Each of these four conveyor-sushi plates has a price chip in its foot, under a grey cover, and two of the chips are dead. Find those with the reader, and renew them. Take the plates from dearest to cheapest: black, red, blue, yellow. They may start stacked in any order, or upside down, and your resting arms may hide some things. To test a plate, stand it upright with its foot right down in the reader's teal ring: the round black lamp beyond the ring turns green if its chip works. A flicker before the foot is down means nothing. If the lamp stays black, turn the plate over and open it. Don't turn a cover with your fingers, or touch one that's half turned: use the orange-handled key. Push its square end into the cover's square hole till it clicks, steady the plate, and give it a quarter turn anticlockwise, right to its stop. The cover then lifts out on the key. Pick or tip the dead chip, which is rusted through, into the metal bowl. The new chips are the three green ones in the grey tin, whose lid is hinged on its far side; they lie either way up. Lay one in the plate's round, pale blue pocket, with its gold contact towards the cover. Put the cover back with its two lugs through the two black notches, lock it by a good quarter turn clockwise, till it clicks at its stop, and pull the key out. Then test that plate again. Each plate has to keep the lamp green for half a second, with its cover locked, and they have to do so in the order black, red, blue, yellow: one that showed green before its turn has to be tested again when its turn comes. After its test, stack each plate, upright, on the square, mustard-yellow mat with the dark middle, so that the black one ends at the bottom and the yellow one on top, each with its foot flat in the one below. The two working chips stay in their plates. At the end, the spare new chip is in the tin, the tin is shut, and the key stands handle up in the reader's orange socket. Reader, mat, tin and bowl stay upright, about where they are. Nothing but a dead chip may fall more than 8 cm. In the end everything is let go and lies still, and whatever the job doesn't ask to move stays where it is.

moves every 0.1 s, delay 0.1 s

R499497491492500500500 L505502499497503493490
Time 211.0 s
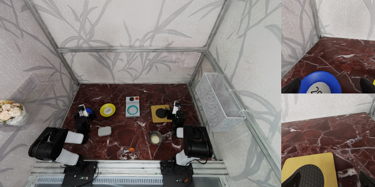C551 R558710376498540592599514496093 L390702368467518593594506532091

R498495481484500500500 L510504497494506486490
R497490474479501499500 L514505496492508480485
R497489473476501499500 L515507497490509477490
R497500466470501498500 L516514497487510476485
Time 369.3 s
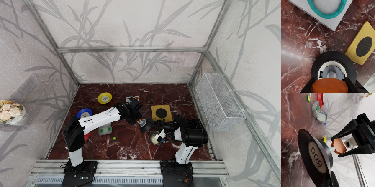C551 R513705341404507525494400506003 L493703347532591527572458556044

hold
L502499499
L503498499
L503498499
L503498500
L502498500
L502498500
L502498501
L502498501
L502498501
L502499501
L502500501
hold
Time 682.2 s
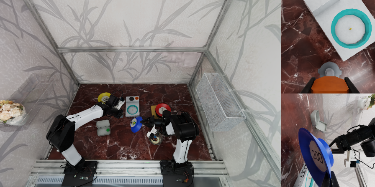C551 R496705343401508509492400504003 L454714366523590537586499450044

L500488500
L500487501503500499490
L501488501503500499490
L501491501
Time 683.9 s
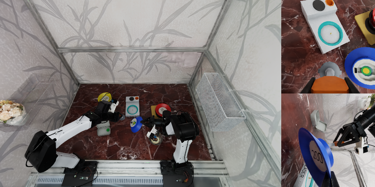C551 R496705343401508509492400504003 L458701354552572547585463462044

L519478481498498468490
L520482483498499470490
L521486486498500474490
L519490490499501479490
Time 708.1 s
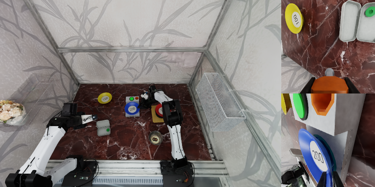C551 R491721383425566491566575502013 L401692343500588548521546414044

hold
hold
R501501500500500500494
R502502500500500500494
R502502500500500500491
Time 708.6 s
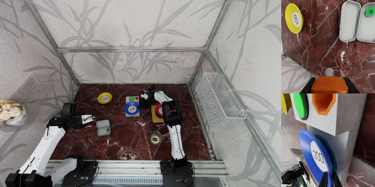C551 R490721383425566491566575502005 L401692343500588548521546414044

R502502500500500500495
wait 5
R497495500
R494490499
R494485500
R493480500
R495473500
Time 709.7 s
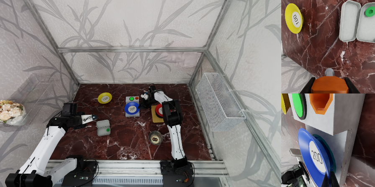C551 R491721383425566491566575501004 L401692343500588548521546414044

R496467500
R497461501
R499456501
R499461501503499501497
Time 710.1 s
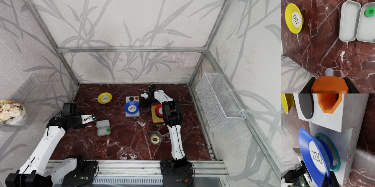C551 R490716384426566490566575500004 L401692343500588548521546414044

R499467500503499501497
R499473499503499501497
R499474500504500502497
R499474502505500502497
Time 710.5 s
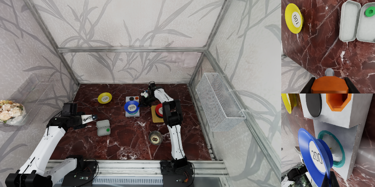C551 R491715383426566488567574498004 L401692343500588548521546414044

R498474502505500502497
R498476502505500502497
R499482502504500502497
R499490502
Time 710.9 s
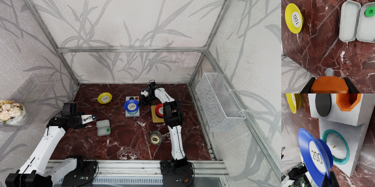C551 R491709383425566491566575502004 L401692343500588548521546414044

R499498501
R499503500
R500503500
R500503500
R500503500
R500503500
R500503500
R500503500
R500503500
R500503500
R500503500
R500503500
R500503500
R500503500
R500503500
R500503500
R514502497499506499497
R528502493499512499497
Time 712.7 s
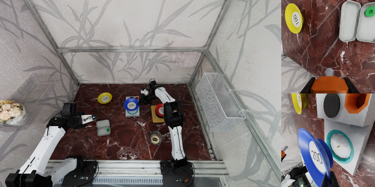C551 R490708383425565492565576502003 L401692343500588548521546414044

R540499489499518498497
R548487496503522498497
R540479505508520498497
R539482506508519498497
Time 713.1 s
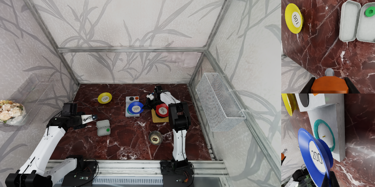C551 R504709377424565503564575485003 L401692343500588548521546414044

R540489503506519497497
R542495499504519496497
R547495499504521496497
R548493500505521496497
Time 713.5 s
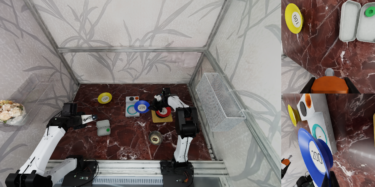C551 R515709375426566515561575475003 L401692343500588548521546414044

R545492499505520496497
R545493499504520496497
R546494498504521496497
R544495498503520496497
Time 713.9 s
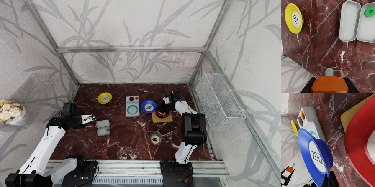C551 R530707371431566531555575463003 L401692343500588548521546414044

R543495498503520496497
R539495499504519496497
R535496498504517496497
R531497499503515496497
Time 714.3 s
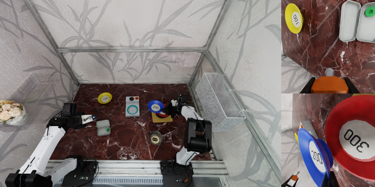C551 R540706369437566542548575454003 L401692343500588548521546414044

R522497502503511496497
R520497503503509496497
R519498501503509496497
R520498500503509496497
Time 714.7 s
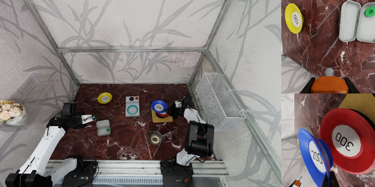C551 R544706369440566546544575451003 L401692343500588548521546414044

R519497500503508495497
R518497501503508495497
R517497501503508495497
R518498500503508495497
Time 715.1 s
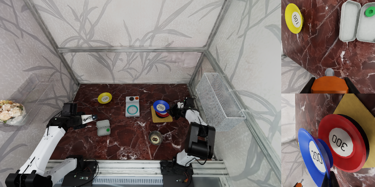C551 R547706368443566549542575449003 L401692343500588548521546414044

R516498501503507495497
R513498502503506495497
R511498502503504496497
R510498502503504496497
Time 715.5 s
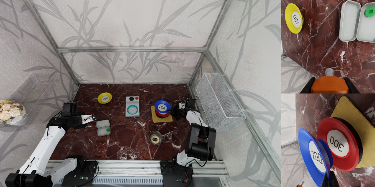C551 R549706368444566550541575448003 L401692343500588548521546414044

R509498502503504496497
R508498502503503496497
R507498502502503496497
R506499503502502497497
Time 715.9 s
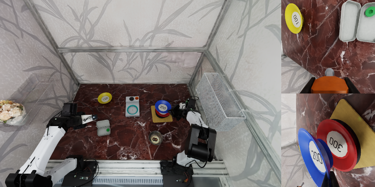C551 R550705368446566552542575448003 L401692343500588548521546414044

R504500502
R502501500
hold
hold
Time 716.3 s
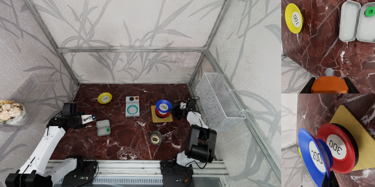C551 R551705368448566554542575449003 L401692343500588548521546414044

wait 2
R500504500 L510502508500497497490
R501508500 L521503517500494494490
R501510500 L530503526501492492490
R501511500 L532501532503489491490
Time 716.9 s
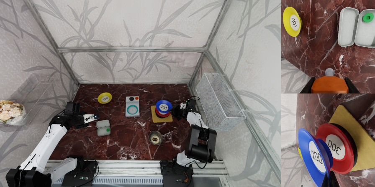C551 R551706368448566554542575449003 L407694345504590544523542413044

R501512501 L531499534504486490490
R501511501 L521497527505487492490
R501512501 L521496528505487492490
R500513501 L524497529504487491490
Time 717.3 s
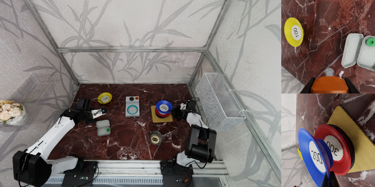C551 R552708368449566555542575449003 L416696353507589545534540415044

R500514500 L532498534504487490490
R499513500 L525499528504489492490
R499512500 L524499528504488492490
R499511500 L525498530503488491490
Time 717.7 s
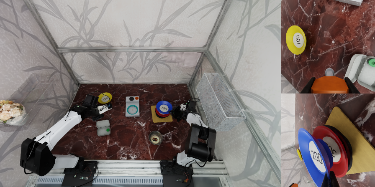C551 R552709368449566555542575449003 L425697360510588546544537418044

R499512500 L532498535503488490490
R499511500 L525499528503490491490
R499511500 L525500526502489491490
R499512500 L527499527502489490490
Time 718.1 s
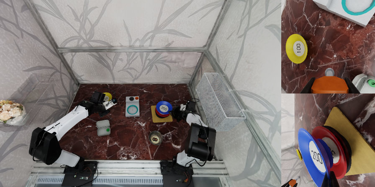C551 R552710368449566555542575449003 L434698368513588546554533422044

R499512500 L534500533502489489490
R499512499 L527501526502491491490
R498511499 L527501526501490491490
R498512500 L529500527501489490490
